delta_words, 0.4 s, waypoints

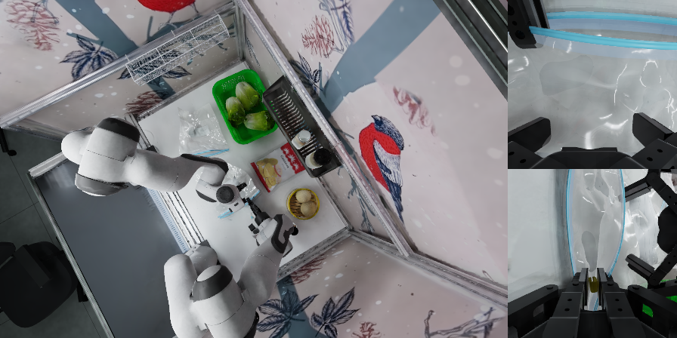R -28 1145 -73, -54 52 67, -26 -85 45, 9. L -116 1155 -27, 0 100 0, -83 0 -56, 85. Camera 1177, 0 100 9, 100 0 0

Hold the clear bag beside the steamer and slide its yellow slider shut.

R left 47 up 24 near 23 tipaway 4 cw 1 tipleft 2 close 9 L left 2 down 9 away 1 tipaway 0 open 1
